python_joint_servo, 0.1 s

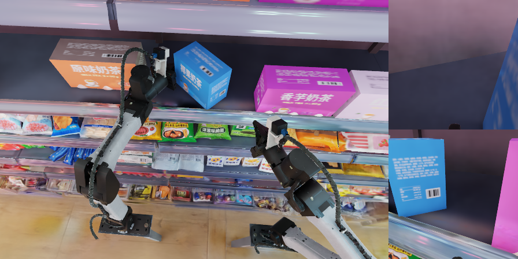R joints 38 50 59 -11 13 0, 276 -141 324, 90 43 -3, 43 -90 1, 0. L joints -14 98 91 5 18 -6, 512 130 319, 85 -53 -2, -52 -84 11, 0. Camera -81 27 894, 49 3 -87, 8 -100 1
right.servo_j([0.664, 0.879, 1.035, -0.186, 0.226, -0.001])
right.gripper.move(0.000)
left.servo_j([-0.246, 1.704, 1.595, 0.090, 0.313, -0.105])
left.gripper.move(0.000)

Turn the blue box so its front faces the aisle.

left.servo_j([-0.235, 1.707, 1.606, 0.080, 0.332, -0.121])
